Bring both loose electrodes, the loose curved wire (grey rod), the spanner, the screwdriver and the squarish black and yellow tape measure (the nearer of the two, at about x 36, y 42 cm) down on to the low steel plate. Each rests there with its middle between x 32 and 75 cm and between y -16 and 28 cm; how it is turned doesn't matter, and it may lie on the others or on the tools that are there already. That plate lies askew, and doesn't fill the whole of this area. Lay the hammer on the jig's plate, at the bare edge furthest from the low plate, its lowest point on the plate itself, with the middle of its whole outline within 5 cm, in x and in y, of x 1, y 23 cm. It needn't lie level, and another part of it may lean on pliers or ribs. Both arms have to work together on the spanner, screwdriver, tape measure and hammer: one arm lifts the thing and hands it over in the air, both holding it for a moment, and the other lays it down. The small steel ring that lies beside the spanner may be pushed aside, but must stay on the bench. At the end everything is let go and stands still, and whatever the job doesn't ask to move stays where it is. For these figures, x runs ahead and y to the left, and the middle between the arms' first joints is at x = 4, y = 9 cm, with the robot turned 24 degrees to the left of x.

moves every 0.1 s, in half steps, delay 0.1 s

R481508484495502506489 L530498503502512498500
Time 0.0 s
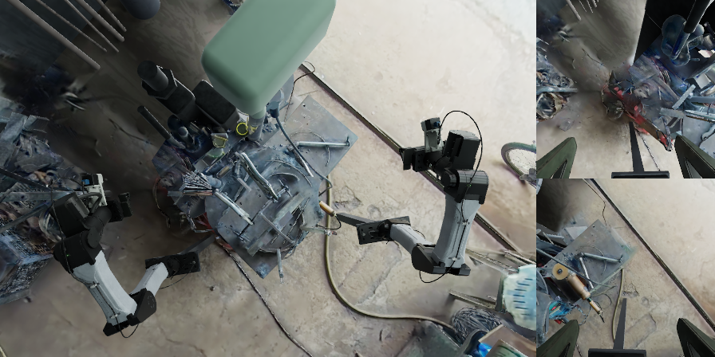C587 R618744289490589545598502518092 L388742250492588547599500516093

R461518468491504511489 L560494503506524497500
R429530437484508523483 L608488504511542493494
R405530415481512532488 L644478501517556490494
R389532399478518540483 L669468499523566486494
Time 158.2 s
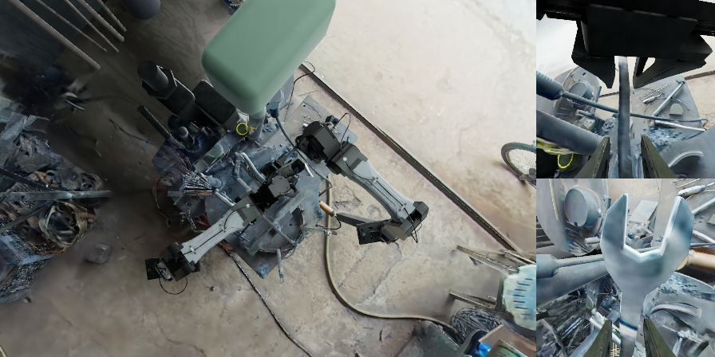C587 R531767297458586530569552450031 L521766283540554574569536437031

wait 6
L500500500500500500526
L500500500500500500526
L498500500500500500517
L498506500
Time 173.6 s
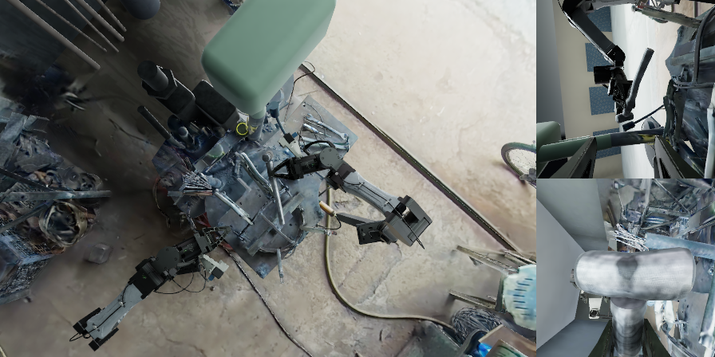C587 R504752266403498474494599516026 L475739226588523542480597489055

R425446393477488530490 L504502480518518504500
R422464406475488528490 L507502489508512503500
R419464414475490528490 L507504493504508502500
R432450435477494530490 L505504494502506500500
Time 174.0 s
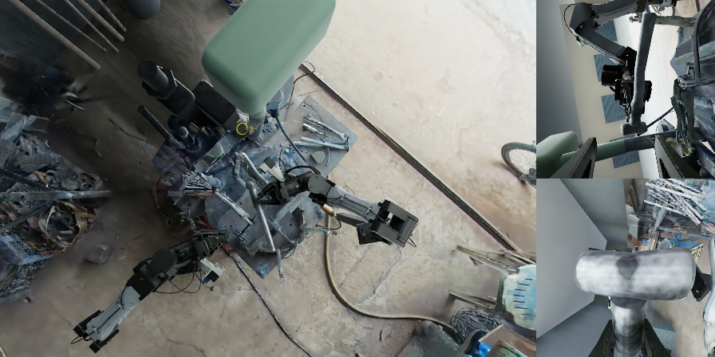C587 R489749243409482462478597507026 L475739223590519538479598501055

R446436449481498530490 L505502494
R470434479486502525490 L504502496
R486440501488506519490
R495442512492506517490
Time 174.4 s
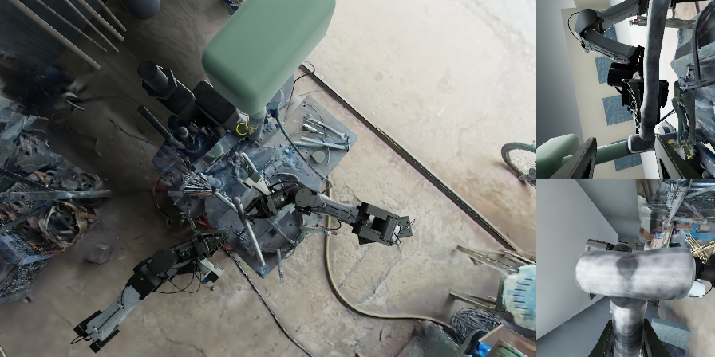C587 R483748235412474460471596500026 L475739223591519536479598502055

R497444512494506518490
R499446508495506516490
R499446508497506516490
R501454506497504514490
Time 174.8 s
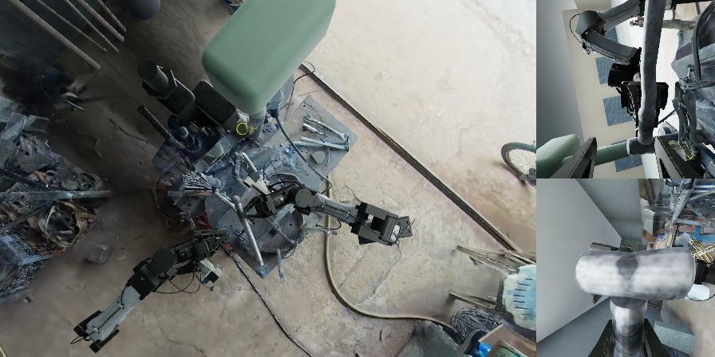C587 R482746237412471462469595499026 L475738222591519536479598503055

R502466502497502510490
R502482498
R500494498
R502496496
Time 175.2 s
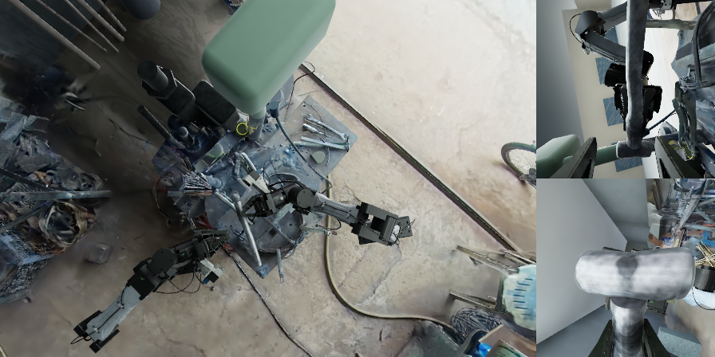C587 R482742237413467463465594498026 L475738222591519536479598503055

R503496494
R502496496
R502496496
R502496498
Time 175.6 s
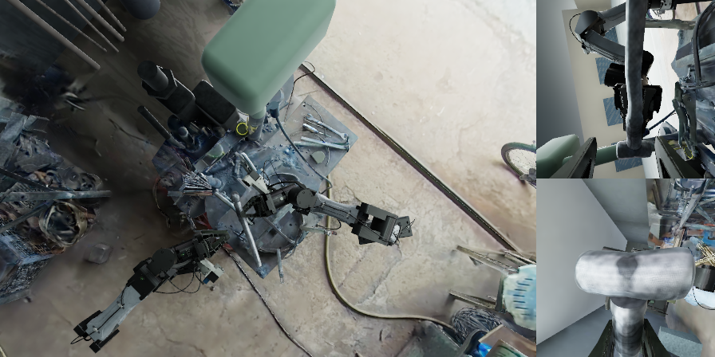C587 R482742237413467463465594498026 L475739222591519536479598503055

R502496498
R502496498
R502496498
R502496498
R502496498 L514512505499500508511
L529522513499500514511
R502496498 L542526522501500516505
L548518526503498514500
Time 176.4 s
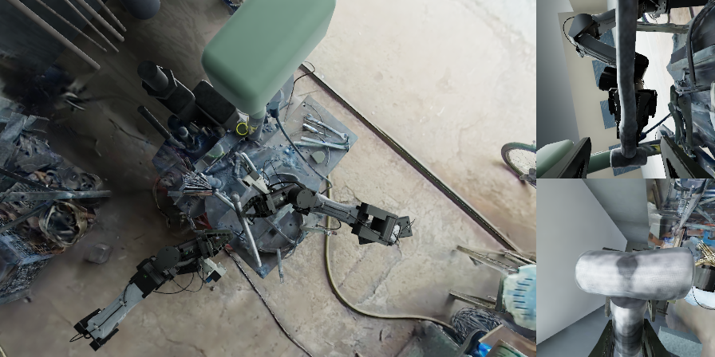C587 R482742237413467463465594498026 L479744223591526533473596499066

R502496500 L546496526507496507500
L544482526510496499500
R502496500 L536476523510496497500
L534482521506496499500
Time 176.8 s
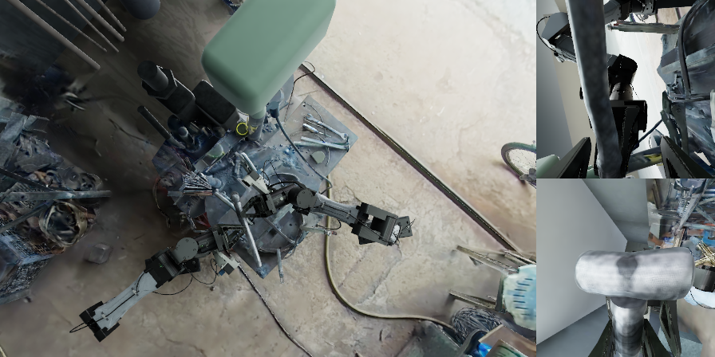C587 R482742237413467463465594498026 L487749227589530533468595499066

L527476517506496497492
L523474516506496497492
L513472511504496496500
R502496500 L509476509
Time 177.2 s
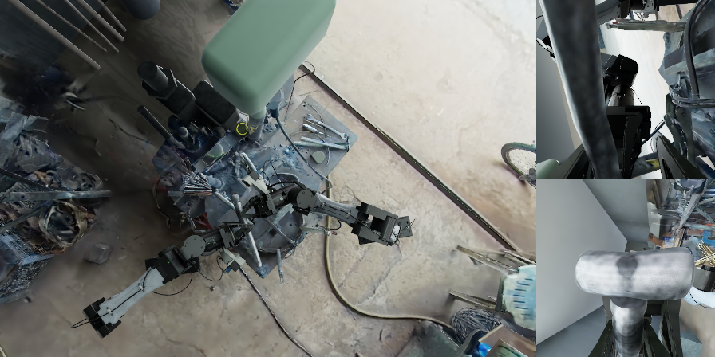C587 R482742237413467463465594498026 L490750228589530534468595500059

L505474509504498496500
L503474506504498496500
L503474506504498496500
L503474506504498496500
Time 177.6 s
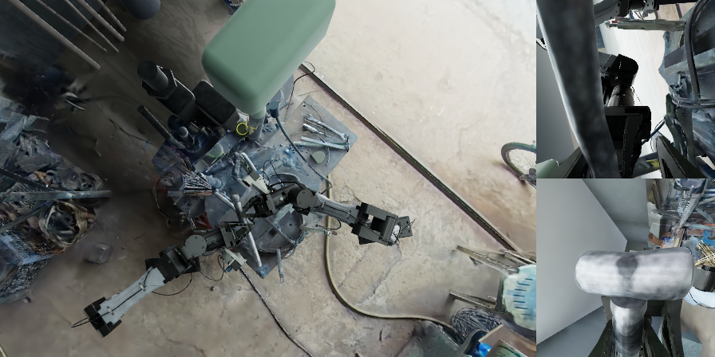C587 R482742237413467463465594498026 L490750228589530534468595500059

L503476506
L502484504
R498504500 L502492502
R498506500
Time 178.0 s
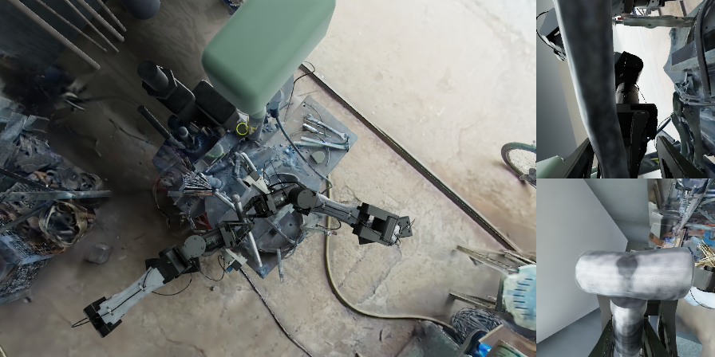C587 R482741237413466463464593498026 L491747229589528535469595502059

R498506500
R498506500
R498506500
R498504500 L500496498500500500492
R498504502 L502494498500500500492
R498504500 L502492498500500500482
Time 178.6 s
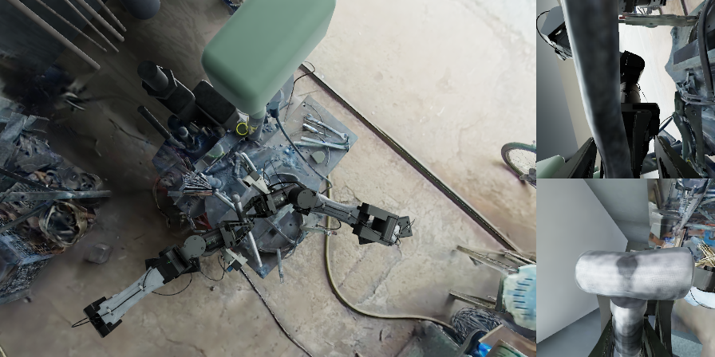C587 R482741237413466463464593498026 L491746229589528536470595502053

R498504500 L502496498498500500485
R498504500 L502500498498500502465
R498504500 L500502498498500502471
R500504500 L500504498498500502485
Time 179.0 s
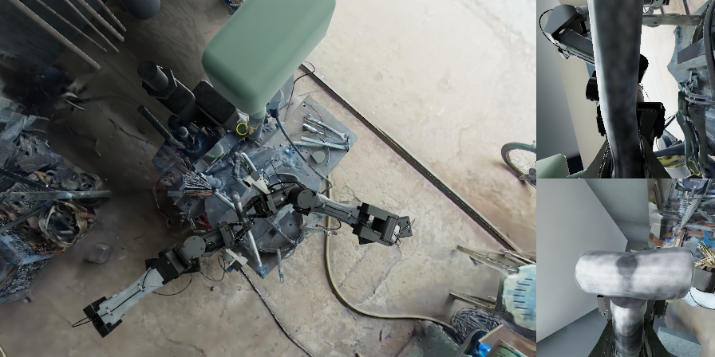C587 R482741237414466463464593500026 L491744230589527536470595501025

R498504502 L500504498500500502485
R498504500 L500504498500502502485
R500504502 L500504498
R500504502 L500504498
R498504502 L500504498
R498504500 L500504498
R498504500 L500504498
R498504502
R498504502 L500504500
R498504500
R500504500
R500504500
R500504500
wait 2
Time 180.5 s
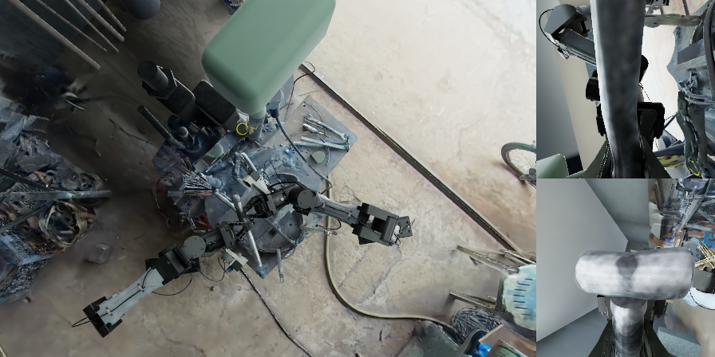C587 R482741237414466463464593499026 L491744229589528536470595501025

hold
R500504500
R500504502498500498526
R500504502500500498526
R500504502502500500518
R500504500508502503500 L500478498503498490490
